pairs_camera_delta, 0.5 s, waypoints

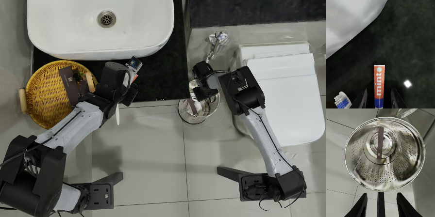R 193 -65 1202, 1 19 98, 92 -38 6, 45. L -117 -87 850, 21 -35 91, 83 55 1, 37. Camera 837, 0 -18 -98

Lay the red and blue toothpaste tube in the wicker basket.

R: position x=+0 y=+0 z=+0 rotation rx=+0.1 ry=+0.0 rz=+0.0 grip=+1 | L: position x=-3 y=+7 z=+5 rotation rx=-1.4 ry=-0.5 rz=-0.1 grip=-9
